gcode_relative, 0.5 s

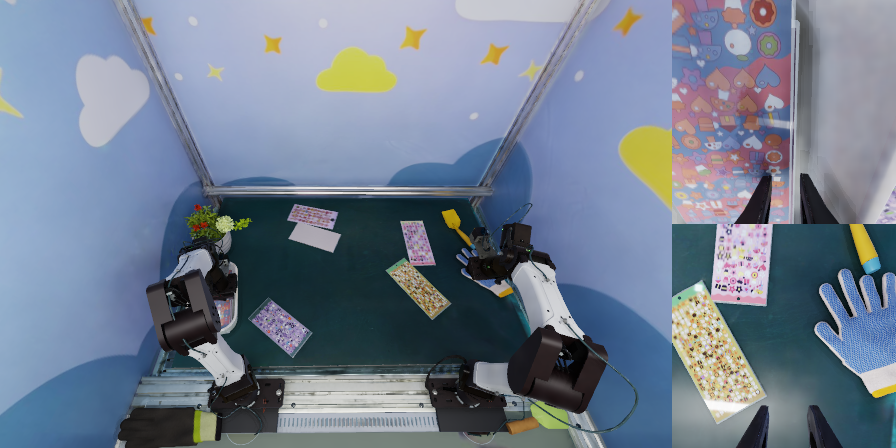R 306 -367 155, 44 4 -90, 9 -100 0, 28. L 268 412 36, -2 -3 -100, 18 -98 3, 21. Camera -123 65 893, 64 -1 -77, 0 -100 1

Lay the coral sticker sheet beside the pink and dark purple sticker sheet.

T1 G91 G1 X0.0 Y0.0 Z0.0 A0.0 B0.0 C0.0 S27.7
T2 G91 G1 X-0.5 Y0.2 Z0.3 A-0.3 B0.0 C0.1 S20.4
